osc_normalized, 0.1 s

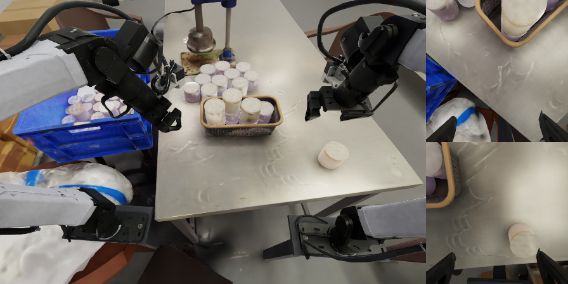R 279 -271 159, 19 1 -98, 5 -100 -1, 91. L 250 160 173, 29 -22 -93, -62 -79 0, 91. Camera -80 -1 562, 55 6 -83, 6 -100 -3

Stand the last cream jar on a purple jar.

[-0.023, -0.047, -0.021, 0.005, 0.003, -0.027, -1.00, 0.000, 0.000, 0.000, 0.000, 0.000, 0.000, -1.00]
